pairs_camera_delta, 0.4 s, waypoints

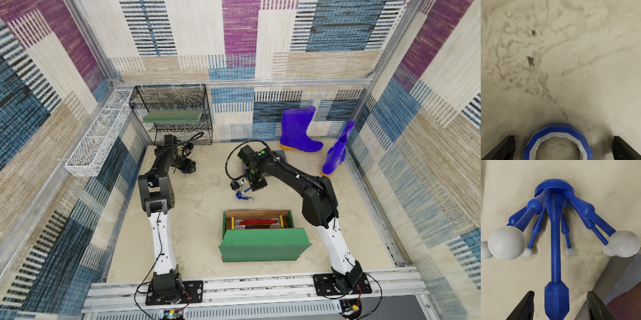R 63 117 945, -5 49 87, -38 -81 43, 46. L -285 36 1089, 19 29 94, 90 33 -28, 84. Camera 878, -1 -63 -77

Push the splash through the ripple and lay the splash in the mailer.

R: position x=-2 y=+1 z=+0 rotation rx=-0.5 ry=-0.4 rz=-0.2 grip=+1 | L: position x=-4 y=+2 z=-3 rotation rx=-0.3 ry=-0.6 rz=+0.2 grip=+1
